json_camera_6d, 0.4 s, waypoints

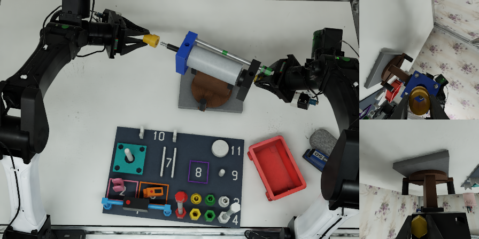R 209 -101 962, -65 -3 76, -42 85 -33, 17. L -94 -213 970, 92 -3 40, 24 -75 -61, 25. Camera 990, 1 -34 -94
{"right": {"position": [0.209, -0.101, 0.962], "rotation": [0.630, 0.531, 0.567, -0.420, 0.846, -0.327], "gripper": 0.017}, "left": {"position": [-0.094, -0.213, 0.970], "rotation": [-0.316, -0.656, 0.685, 0.240, -0.754, -0.612], "gripper": 0.025}}

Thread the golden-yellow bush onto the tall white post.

{"right": {"position": [0.209, -0.101, 0.962], "rotation": [0.630, 0.532, 0.566, -0.421, 0.846, -0.327], "gripper": 0.000}, "left": {"position": [-0.098, -0.216, 0.966], "rotation": [-0.324, -0.680, 0.658, 0.268, -0.732, -0.626], "gripper": 0.000}}
